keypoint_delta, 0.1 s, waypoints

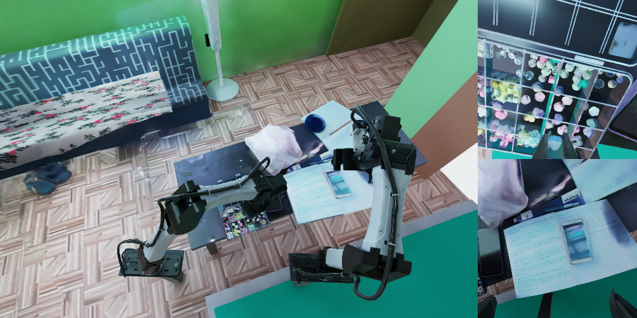R 342 683 410, 0 88 47, 100 0 -1, 92. L 48 945 337, -4 100 0, 84 3 55, 10. Camera 993, -1 85 52, 100 1 0

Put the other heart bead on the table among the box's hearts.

R500500500500500500500500500 L508500494500498492516500502
